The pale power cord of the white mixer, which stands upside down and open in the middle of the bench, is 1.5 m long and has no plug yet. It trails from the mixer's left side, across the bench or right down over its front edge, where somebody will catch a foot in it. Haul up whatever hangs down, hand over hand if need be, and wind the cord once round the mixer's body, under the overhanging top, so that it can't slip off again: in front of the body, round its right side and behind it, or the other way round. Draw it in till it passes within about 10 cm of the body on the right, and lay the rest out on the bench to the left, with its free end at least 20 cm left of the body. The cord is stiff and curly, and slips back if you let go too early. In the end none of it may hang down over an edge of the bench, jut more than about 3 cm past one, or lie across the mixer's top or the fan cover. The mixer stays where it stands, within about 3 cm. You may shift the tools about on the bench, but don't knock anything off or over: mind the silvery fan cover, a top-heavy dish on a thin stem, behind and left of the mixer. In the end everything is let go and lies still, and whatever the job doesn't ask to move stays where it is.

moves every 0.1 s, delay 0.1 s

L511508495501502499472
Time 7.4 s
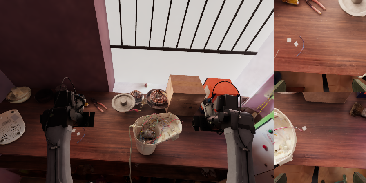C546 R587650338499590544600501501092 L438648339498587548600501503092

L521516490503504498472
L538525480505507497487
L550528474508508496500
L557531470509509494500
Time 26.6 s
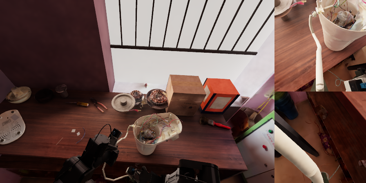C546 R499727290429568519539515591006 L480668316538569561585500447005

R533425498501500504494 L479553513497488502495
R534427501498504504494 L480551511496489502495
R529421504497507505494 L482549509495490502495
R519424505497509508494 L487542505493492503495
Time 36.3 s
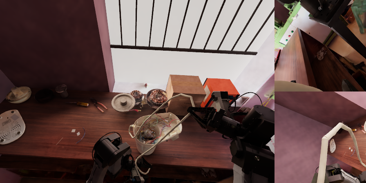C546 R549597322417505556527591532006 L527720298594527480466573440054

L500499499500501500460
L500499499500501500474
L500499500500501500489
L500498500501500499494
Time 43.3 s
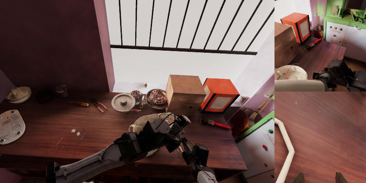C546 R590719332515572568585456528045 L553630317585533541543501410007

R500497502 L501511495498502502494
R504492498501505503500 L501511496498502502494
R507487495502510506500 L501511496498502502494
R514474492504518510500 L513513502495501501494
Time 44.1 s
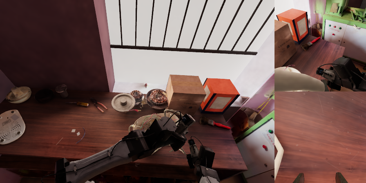C546 R595714322521578559595469507045 L562633320585536539543496410007

R538450498511533512500 L570512530484495492494
R542452501510532512500 L561511540485492491494
R544454503510532512500 L552512549485490490494
R547457505509531512500 L535514561487487490494
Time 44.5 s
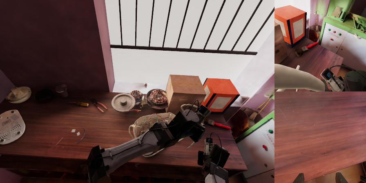C546 R609702318534579552593480470045 L583637331585536539548481414007

R550458506508531512500 L520516572487484490494
R554456507508532511500 L506517576488484491494
R557455506508532510500 L499517576489484491494
R551459505508528507500 L488517573490485492494
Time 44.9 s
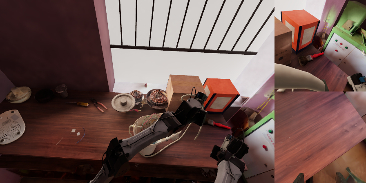C546 R625692317538583540580492440045 L590639353581532549558468425007

R544462503508524504500 L480517570491486493494
R527473503506516502500 L469515564493486497494
R516481503505510500500 L461512561494487499494
R509485502504506498500 L454510553496488502494
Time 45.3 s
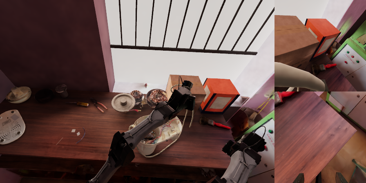C546 R636685318540585534566499424045 L581641377573532560568460439007

R508486502504504498500 L449508548497488504494
R508486502503504497500 L442510535499491508494
R507486502503503497500 L437505524503493510494
R506489502503502498500 L431502507505496514494
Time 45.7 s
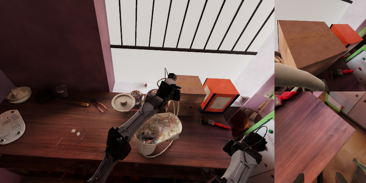C546 R637684318541584534563500423045 L563645392562538569578463450007

R503493501 L428492495508498516494
R502496500 L428485485509499516494
R501498501 L429486481509499516494
L431490479507498515494
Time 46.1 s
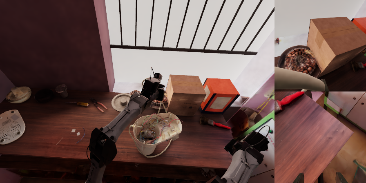C546 R638682318543583535562501422045 L538645392552544574585478453007

L432494478505497515494
L434495474503496514494
L435494469502496513494
L436493466502495512494
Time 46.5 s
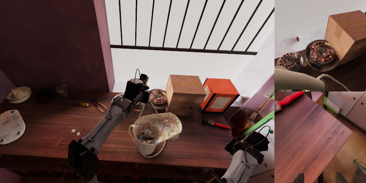C546 R638682318543583535562501421045 L515642385543546578589492455007

L435493466502495512494
L434499469501494512494
L433505473500494513494
L433513476498493515494
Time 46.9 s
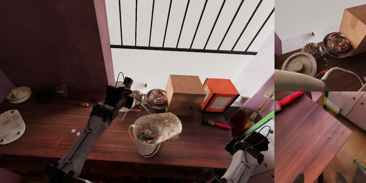C546 R638682318543583535562501421045 L491637374531548582593504462007

L434518479496492516494
L434522482493491517494
L433524484492490517494
L433529487490490515494
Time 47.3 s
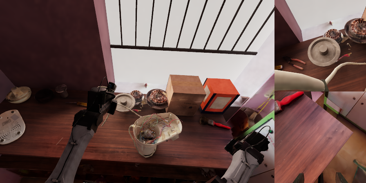C546 R638682318543583535562501421045 L468641367514555583595517473007

L433534489489490513494
L436541493488492510494
L440547496487493508494
L446553500486494505494
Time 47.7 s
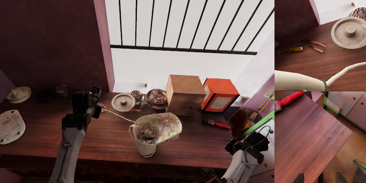C546 R638682318543583535562501421045 L444650363495563577595527484007

L448559505486494504494
L451565509485493502494
L452567510484493502494
L456568515483492500494
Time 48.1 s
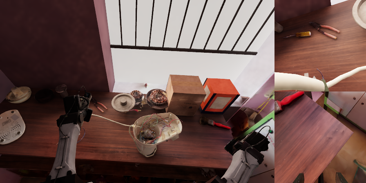C546 R638682318543583535562501421045 L427666365487572568595528489007

L458570518483490499494
L465570525483489498494
L468564532485487497494
L474557541487486495494
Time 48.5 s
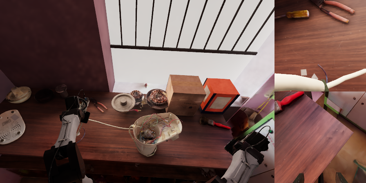C546 R638682318543583535562501421045 L417690371485585551597523490007

L478554545488485494494
L483556546488484491494
L487557547488484490494
L490549541490485491494
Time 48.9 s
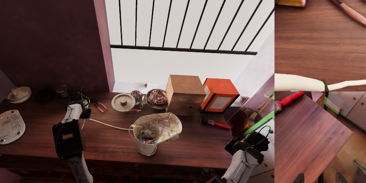C546 R638682318543583535562501421045 L413709385489593534599513498007

L491541535493487492494
L493524522497490495494
L495513514500493498494
L496507507500495500494
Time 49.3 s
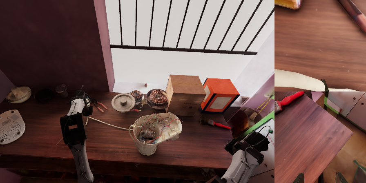C546 R638682318543583535562501421045 L412720394494597525600505506007

L496507505500497500494
L496508504499497501494
L496509503499497501494
L496509502
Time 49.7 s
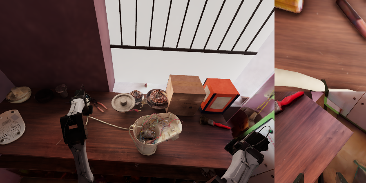C546 R638682318543583535562501421045 L412720395494596526600504508007

L496507501
L497504500
L497502500
L497501499
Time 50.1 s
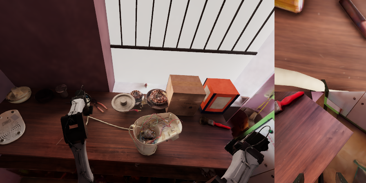C546 R638682318543583535562501421045 L411722395494597525599504510007

L498501499
L498501499
L498501499
L498501499
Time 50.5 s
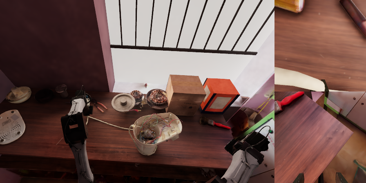C546 R638682318543583535562501421045 L411722395493597525599504510007

hold
hold
hold
L499501499499500500540
L499501499499500500540
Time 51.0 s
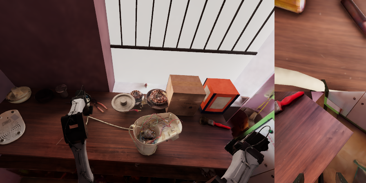C546 R638682318543583535562501421045 L411722395492597525599505510014

L501501499500500499529
L504499500501501497506
L505499500500501497500
L505499499500501497500
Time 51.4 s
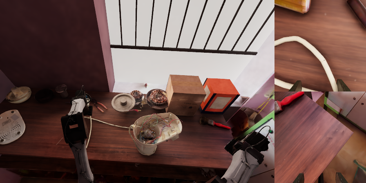C546 R638682318543583535562501421045 L409722396490596524599508511050

L504499500500501497500
L504499500
L503499501
L502499501
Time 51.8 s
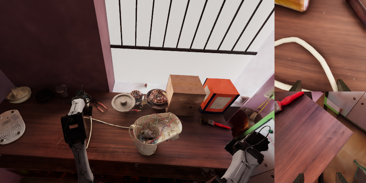C546 R638682318543583535562501421045 L410722395492597524599506511050

L502485499
L502473496
L503450494
L503429493504500502500
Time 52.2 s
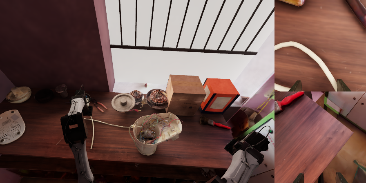C546 R638682318543583535562501421045 L411720393494598520599504510050

L504412490507500503500
L505402487509500504500
L507403480509500503500
L508411475508500503500
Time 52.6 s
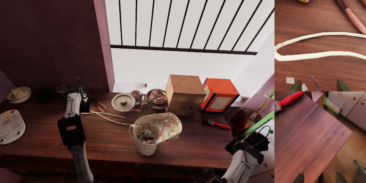C546 R638682318543583535562501421045 L413699387494598518599504510050

L507428477506501503500
L507440482506501502500
L504460490505501502500
L502475495505500502500
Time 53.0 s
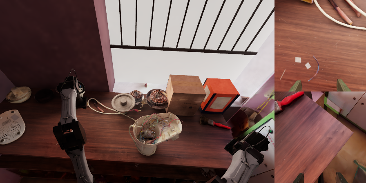C546 R638682318543583535562501421045 L414679380493598521599504510050

L502483497504500502500
L503485497503500501500
L503485497503500501500
L502485497504500501500
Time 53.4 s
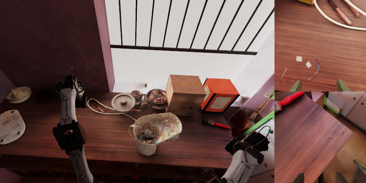C546 R638682318543583535562501421045 L414678379493597521599505510050

L502486498504500501500
L502489498
L502498499
L501506501
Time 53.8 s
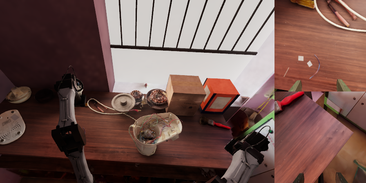C546 R638682318543583535562501421045 L415673379492596526599506511050

L501507501
L501507500
L501507500
L501506500
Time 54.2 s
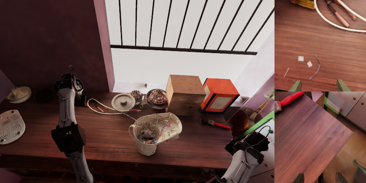C546 R638682318543583535562501421045 L415673379492596526599506511050

L501505501
L500504501
L500504501
L500504501
L503511506500495499488
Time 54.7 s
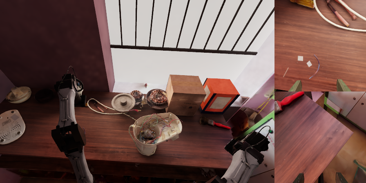C546 R638682318543583535562501421045 L415673378492596525599505510050

L505518511500489498488
L510529516501480495493
L515536522502473493500
L519542523501469492500
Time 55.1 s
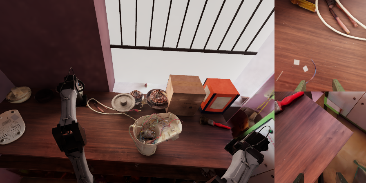C546 R638682318543583535562501421045 L416678383492596528598502522038

L518544523500466491500
L514544522500464492500
L510544522501462492500
L505545520501462493500
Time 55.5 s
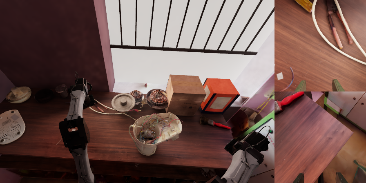C546 R638682318543583535562501421045 L422692392492596528586492550038

L502546519501462493500
L498548517501462493500
L496549517501463493500
L496543514501468494500
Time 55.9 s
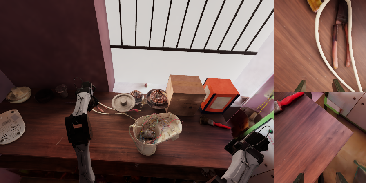C546 R638682318543583535562501421045 L423706400491595528562483577038

L496536512500472495500
L498518509501481498500
L498504508502489501500
L498494508503494502500
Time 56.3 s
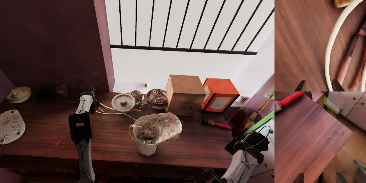C546 R638682318543583535562501421045 L422718401491597523540482590038

L498493508503497503500
L499493507502498503500
L499493507502499503500
L499494505501500503500
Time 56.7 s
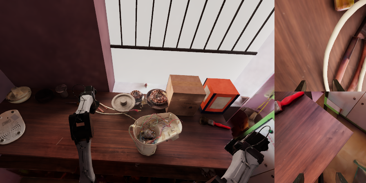C546 R638682318543583535562501421045 L422718402489596525536481591038

L499499502
hold
L500503499
L500503498
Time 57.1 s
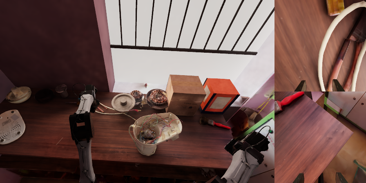C546 R638682318543583535562501421045 L422716403487596526537480591038

hold
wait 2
L500504502
L499509504
L498517507501500500500
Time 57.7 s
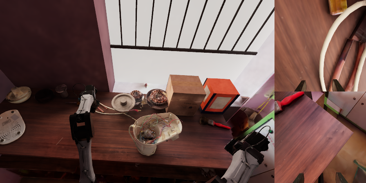C546 R638682318543583535562501421045 L422717403487596525537481591038

L497523509
L497522508501500499500
L497520506
L497511505
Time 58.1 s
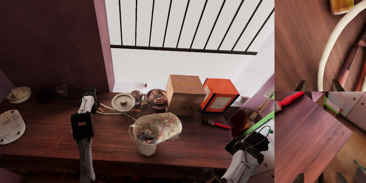C546 R638682318543583535562501421045 L421724405487596525537481591038

L497502505
L497499504
L498499503
L498500503
L498500503
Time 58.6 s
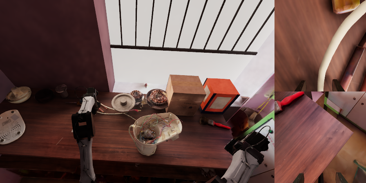C546 R638682318543583535562501421045 L421726406487596525537481591038

L498500502
hold
hold
L500500501501500500462
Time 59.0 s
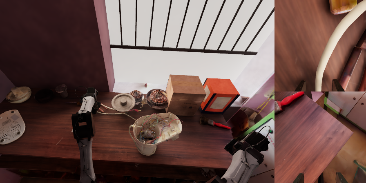C546 R638682318543583535562501421045 L421726407488596526537480591038

L500500500501500500462
L500501498500500500487
L500501497499500500494
L500501497499500500494
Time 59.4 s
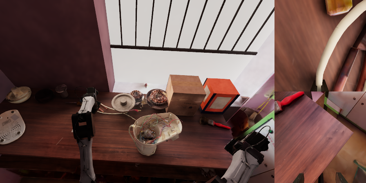C546 R638682318543583535562501421045 L421726407488595527537479591006

L500501497499500500494
L500501497
L500501497
L500500498
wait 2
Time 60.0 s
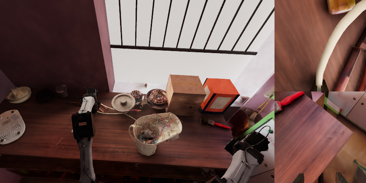C546 R638682318543583535562501421045 L421726407488596527537480591006

hold
L497497497500505501494
L494495495500511502494
L489489493500520503494
L483485489499526504494
L478478488499531505494
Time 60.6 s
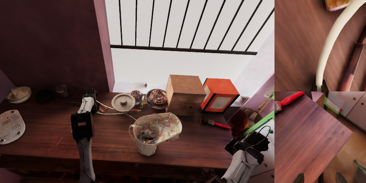C546 R638682318543583535562501421045 L421727405490596526548481586006

L477472489500534506494
L479463490501536507494
L481456493502537508494
L481451496503537508494
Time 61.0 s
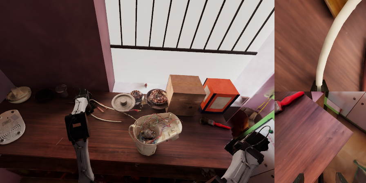C546 R638682318543583535562501421045 L413725399495597523572488568006

L479446500505537509494
L473446502507537509494
L471451499507538509494
L467464495507537508494
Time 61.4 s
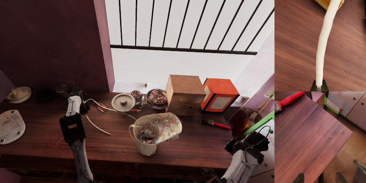C546 R638682318543583535562501421045 L406717395498598520592494540006

L466478492506536507494
L469490490504531505494
L471498491503527504494
L478510495502520503494
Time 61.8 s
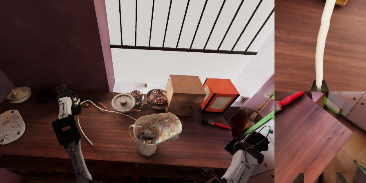C546 R638682318543583535562501421045 L395715389500598521599498510006

L484523497500513502494
L491529499498507500494
L496533497496503498494
L498525497497501498494
